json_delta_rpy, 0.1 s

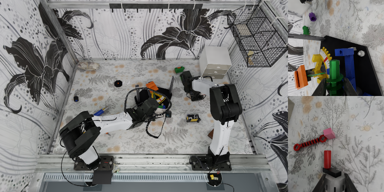R 399 -315 41, 22 -61 -76, -97 -5 -24, 30. L 282 -24 106, 61 -46 -65, -72 4 -70, 26. Camera -125 39 903, 52 1 -86, 0 -100 -1

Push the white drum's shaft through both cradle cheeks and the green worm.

{"right": {"position": {"x": 0.0, "y": -1.1, "z": 1.9}, "rotation": {"roll": -0.4, "pitch": -0.1, "yaw": 0.0}, "grip": 0.00}, "left": {"position": {"x": -0.7, "y": 0.0, "z": 0.2}, "rotation": {"roll": 0.0, "pitch": 0.2, "yaw": 0.0}, "grip": 0.00}}
